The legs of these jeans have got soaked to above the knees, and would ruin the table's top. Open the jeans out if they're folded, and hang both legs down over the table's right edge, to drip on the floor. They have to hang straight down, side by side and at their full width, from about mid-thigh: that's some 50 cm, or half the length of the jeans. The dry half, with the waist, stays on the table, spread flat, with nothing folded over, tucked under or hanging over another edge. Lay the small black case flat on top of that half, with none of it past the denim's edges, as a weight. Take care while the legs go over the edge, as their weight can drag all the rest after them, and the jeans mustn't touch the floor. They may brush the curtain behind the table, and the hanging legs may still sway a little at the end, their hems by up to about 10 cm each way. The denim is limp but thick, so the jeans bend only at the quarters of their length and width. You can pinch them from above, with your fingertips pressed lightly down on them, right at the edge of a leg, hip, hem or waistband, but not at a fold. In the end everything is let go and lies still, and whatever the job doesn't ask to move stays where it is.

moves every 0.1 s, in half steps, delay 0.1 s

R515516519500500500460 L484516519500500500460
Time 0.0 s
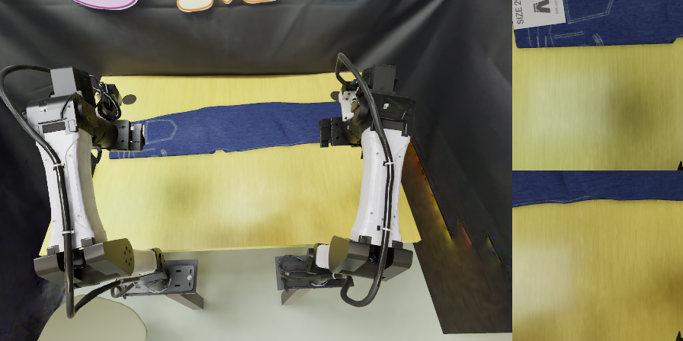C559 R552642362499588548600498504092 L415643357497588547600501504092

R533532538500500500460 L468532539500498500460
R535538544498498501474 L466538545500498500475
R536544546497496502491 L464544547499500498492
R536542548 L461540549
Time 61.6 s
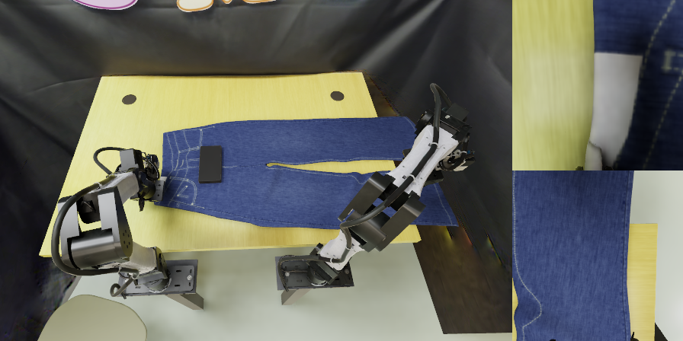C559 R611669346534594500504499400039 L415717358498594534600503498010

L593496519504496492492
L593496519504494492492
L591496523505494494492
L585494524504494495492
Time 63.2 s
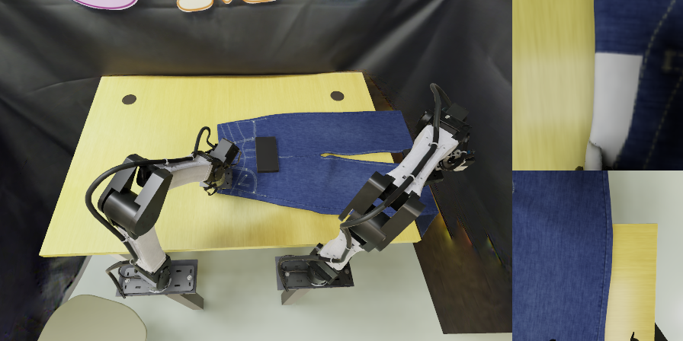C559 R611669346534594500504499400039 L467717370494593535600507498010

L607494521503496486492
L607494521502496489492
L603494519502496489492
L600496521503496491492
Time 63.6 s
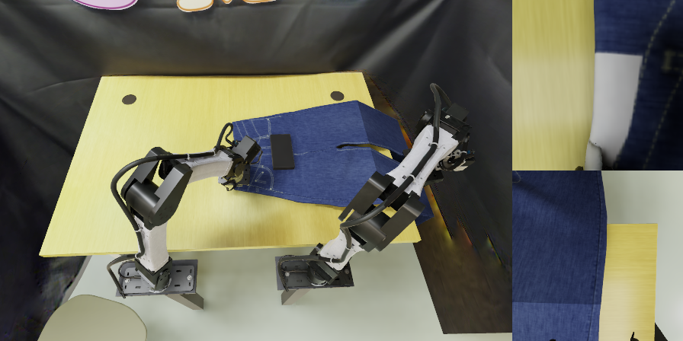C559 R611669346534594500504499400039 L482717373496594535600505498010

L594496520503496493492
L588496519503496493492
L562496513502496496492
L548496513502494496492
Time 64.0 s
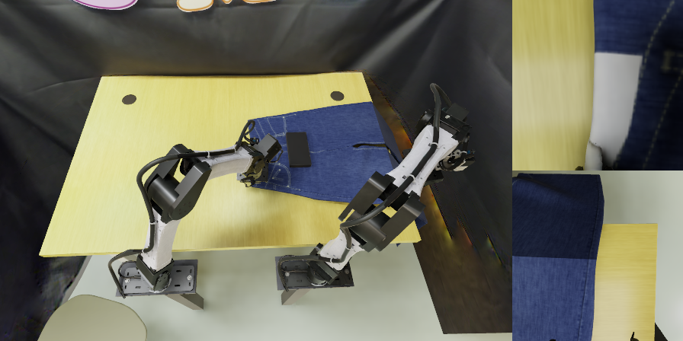C559 R611669346534594500504499400039 L497717375500594535600501497010

L537496516502494499492
L534496518503494501492
L527496515504494502492
L519496514504494502492
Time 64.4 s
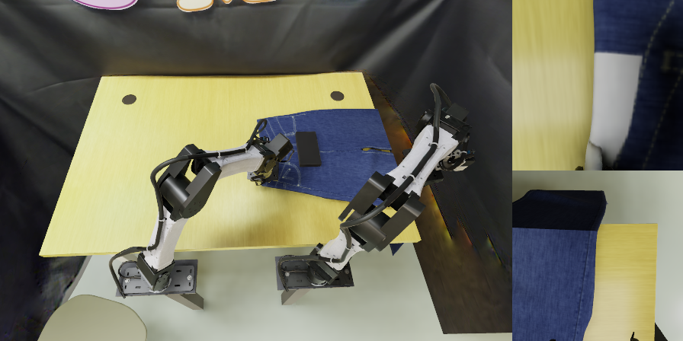C559 R611669346534594500504499400039 L505717376502594534600500497010

L515496514506494501492
L515496514506496501492
L516496516507496503492
L517496518505496504492
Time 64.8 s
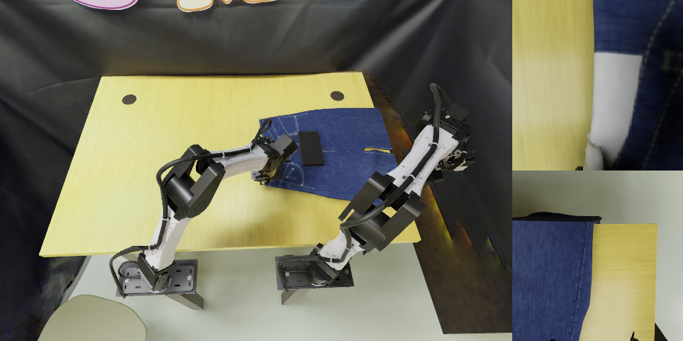C559 R611669346534594500504499400039 L508717376501594534600499498010

L515496519507496503492
L511496516506496501492
L509496513504496499492
L509496513505496497492
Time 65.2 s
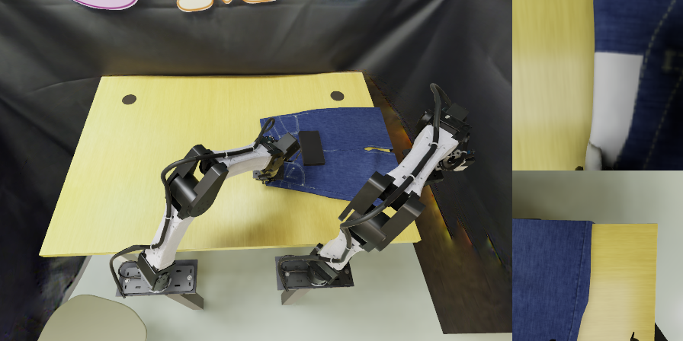C559 R611669346534594500504499400039 L508717377499594534600502498010

L509496513505496497492
L508496512505496497492
L508496512505496497492
L508496512505496497492
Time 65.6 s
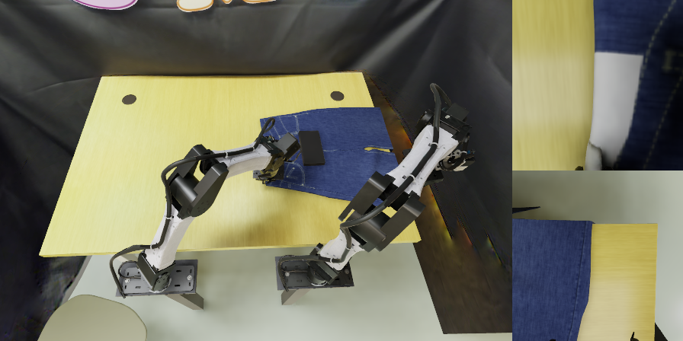C559 R611669346534594500504499400039 L508717377498594534600503498010

L508496512505496497492
L507496510
L506496508
L506496508
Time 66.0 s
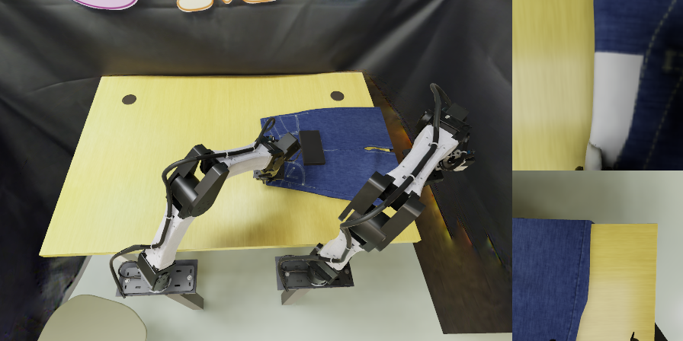C559 R611669346534594500504499400039 L509717377499594534600502498010

L503496505
L502496503
L499496503
L499496503
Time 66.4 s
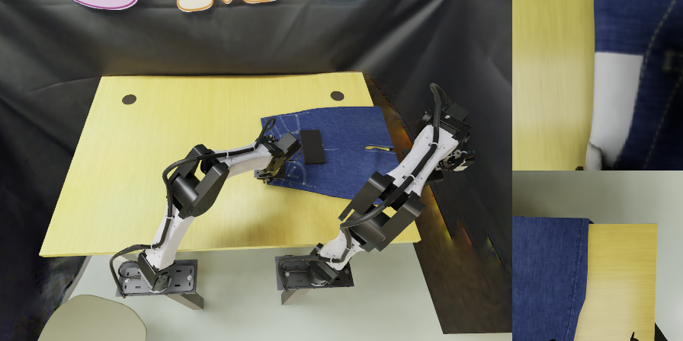C559 R611669346534594500504499400039 L509717378499594535600501498010

L498496501
L498496501
L498496501
hold
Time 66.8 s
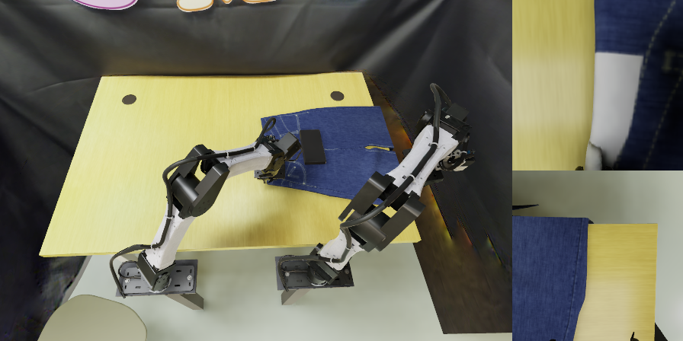C559 R611669346534594500504499400039 L510717378499594535600501499010

hold
hold
hold
hold
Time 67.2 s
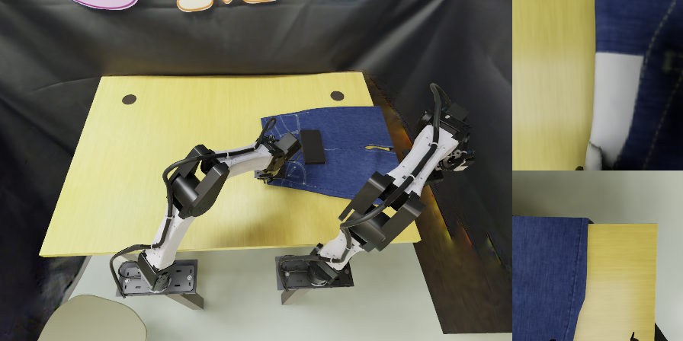C559 R611669346534594500504499400039 L510717378499594535600501499010

hold
hold
hold
hold
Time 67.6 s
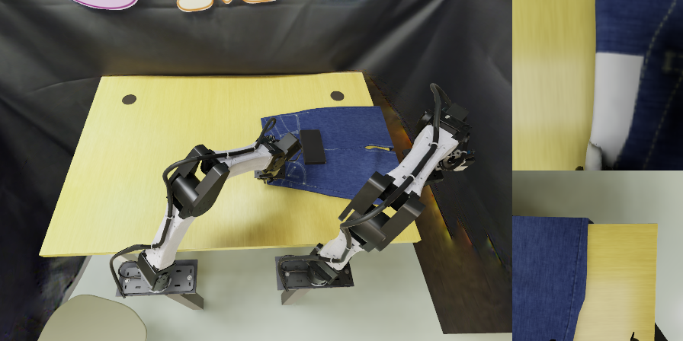C559 R611669346534594500504499400039 L510717378499593536600501499010

hold
hold
hold
hold
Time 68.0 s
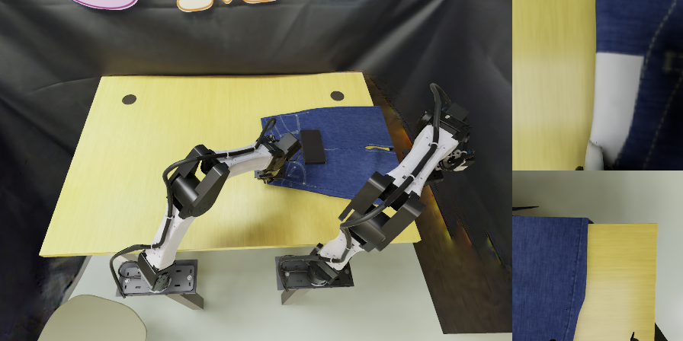C559 R611669346534594500504499400039 L510717378499593536600501499010

hold
hold
hold
hold
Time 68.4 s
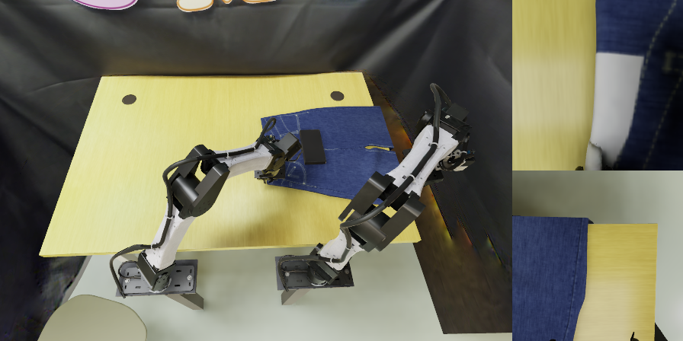C559 R611669346534594500504499400039 L510717378499593536600501499010

hold
hold
hold
hold
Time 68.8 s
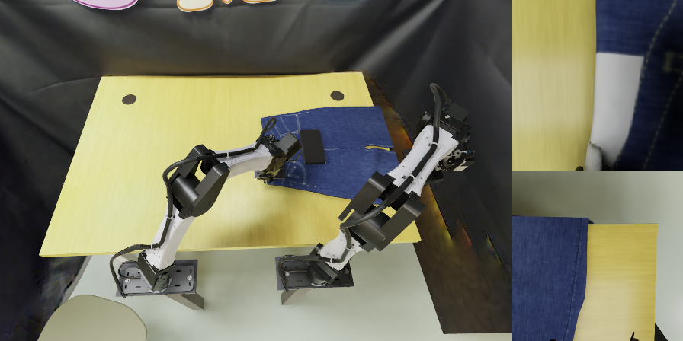C559 R611669346534594500504499400039 L510717378499593536600501499010

hold
hold
hold
hold
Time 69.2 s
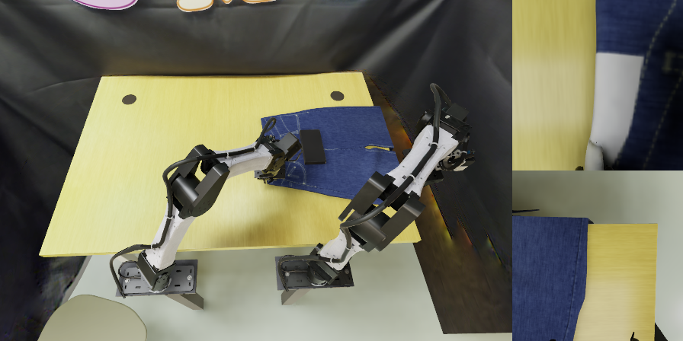C559 R611669346534594500504499400039 L510717378499593536600501500010

hold
hold
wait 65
L500500500500500500532
L500500500498500501532
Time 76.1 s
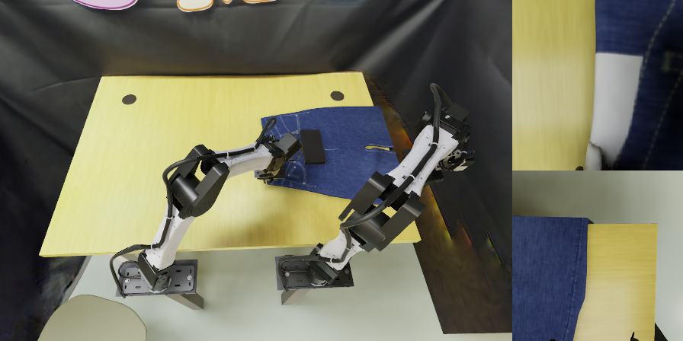C559 R611669346534594500504499400039 L510716378499593536600501499015

L500502500498502501520
hold
L498506497
L498506497
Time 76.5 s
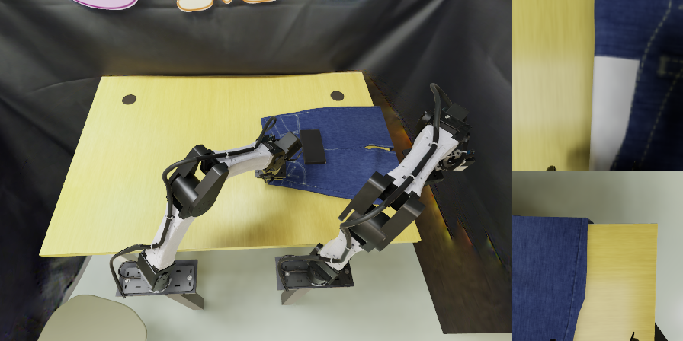C559 R611669346534594500504499400039 L510716378499593536600501500040

L498506497
L499506496
L499494498
L499484498
L503466501
L507452503
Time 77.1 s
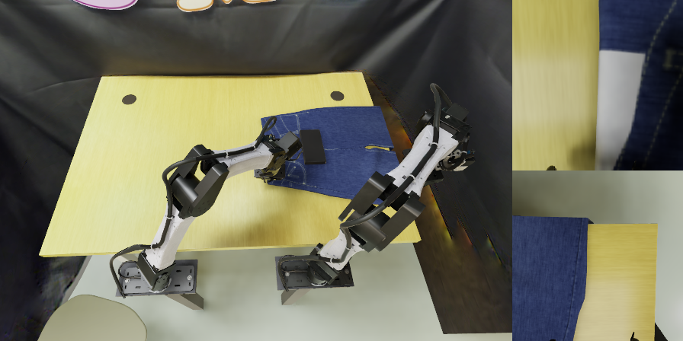C559 R611669346534594500504499400039 L509715378498594534600503499040

L503424501508506490500
L499402496512510479500
L490390485515516475500
L480400475512520475500
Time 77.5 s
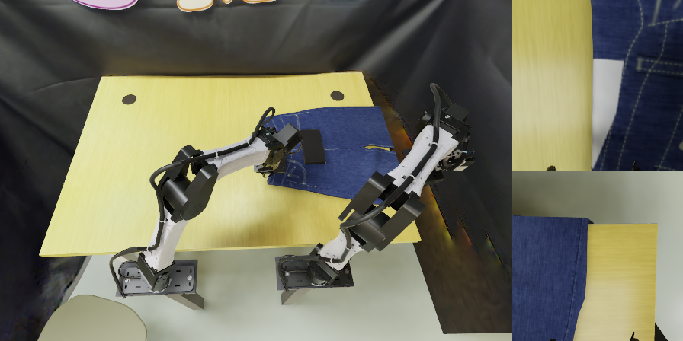C559 R611669346534594500504499400039 L510702377505592539600496496040

L470418470510520479500
L467428467508522480500
L474440469505520482500
L479448473506518484500
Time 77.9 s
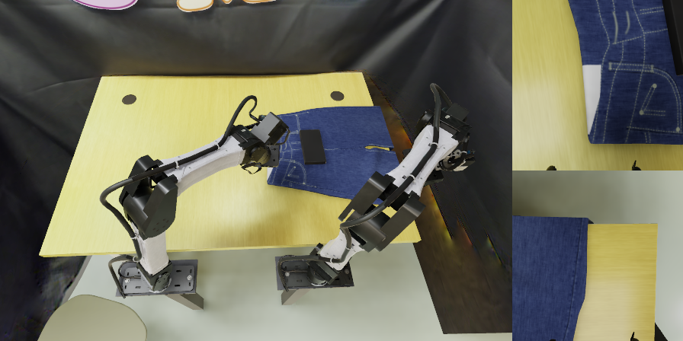C559 R611669346534594500504499400039 L506683374522586546597482486040

L485470479502516489500
L486486480500512493500
L492504488498508497500
L494516492496506498500
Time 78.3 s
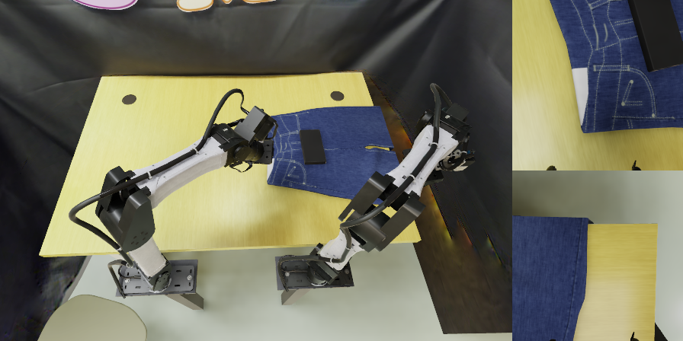C559 R611669346534594500504499400039 L504674371532581548594476478040

L495520496
L493522497
L493520497
L493520497
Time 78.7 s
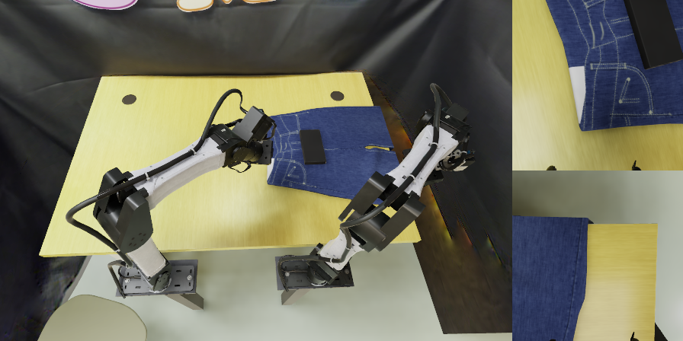C559 R611669346534594500504499400039 L504674370534581547594475476040

L496514498
L497506499
hold
hold
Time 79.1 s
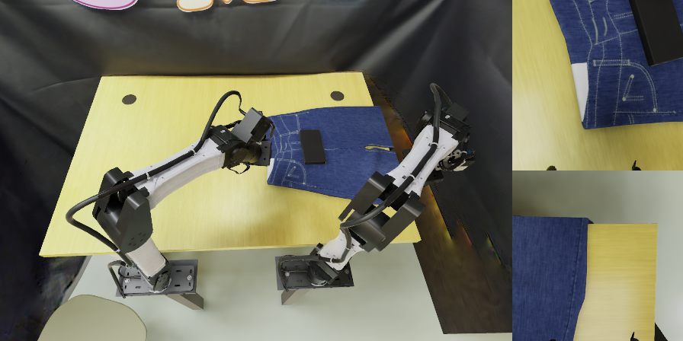C559 R611669346534594500504499400039 L503676370534582546594475477040

hold
hold
hold
hold
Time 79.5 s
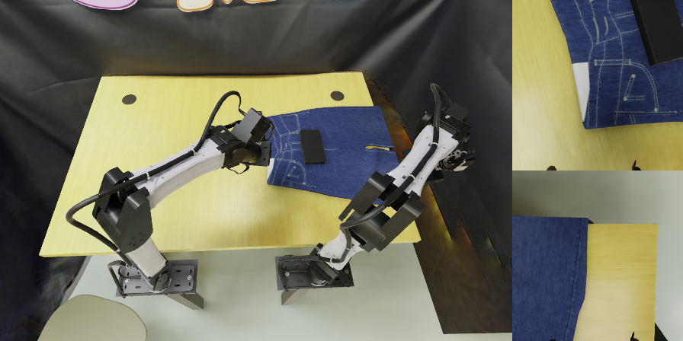C559 R611669346534594500504499400039 L503676370533582546594475477040

hold
hold
hold
hold
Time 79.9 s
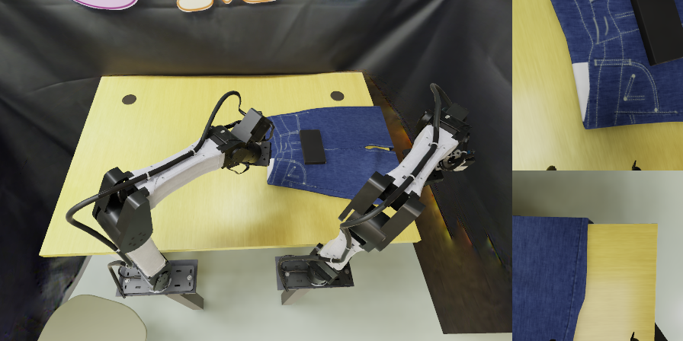C559 R611669346534594500504499400039 L503676370533582546594475477040

hold
hold
hold
hold
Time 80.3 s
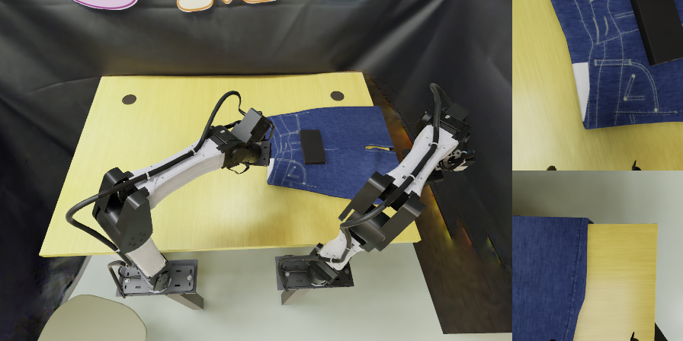C559 R611669346534594500504499400039 L503676370533582546594475477040

done
